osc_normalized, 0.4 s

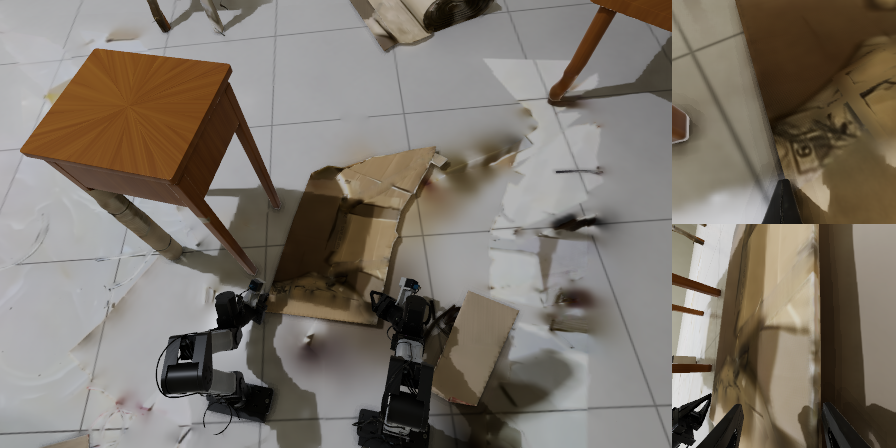R 360 -137 56, 61 61 -51, 1 -64 -77, 57. L 308 239 14, 74 -26 -62, -34 -94 0, 0. Camera 24 -176 1267, 42 17 -89, 20 -98 -9

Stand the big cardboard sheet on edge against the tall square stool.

[0.010, -0.046, -0.015, 0.228, 0.145, -0.041, 0.18, 0.001, 0.017, 0.000, 0.014, 0.000, 0.017, 1.00]
